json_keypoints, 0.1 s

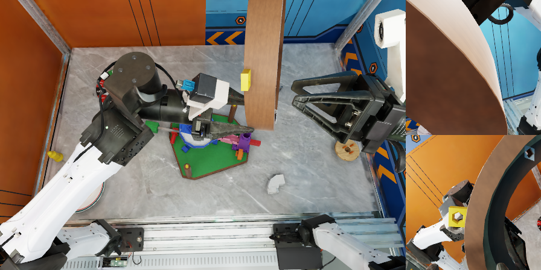R 189 -113 568, 32 95 -4, 79 -29 -53, 41. L 205 -61 475, -17 -99 1, -97 16 -19, 42. Camera 33 21 837, 36 -1 -93, -3 -100 0
{"right": {"points": [150.6, -226.6, 573.5, 164.3, -104.0, 584.5, 213.1, -122.0, 551.8]}, "left": {"points": [225.5, 57.6, 473.3, 175.1, -55.6, 468.7, 235.6, -65.8, 480.6]}}

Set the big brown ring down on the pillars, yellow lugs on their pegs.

{"right": {"points": [156.0, -211.3, 573.3, 173.8, -89.3, 584.4, 221.7, -108.6, 551.8]}, "left": {"points": [225.6, 57.6, 473.3, 195.7, -59.1, 472.7, 215.1, -62.3, 476.5]}}
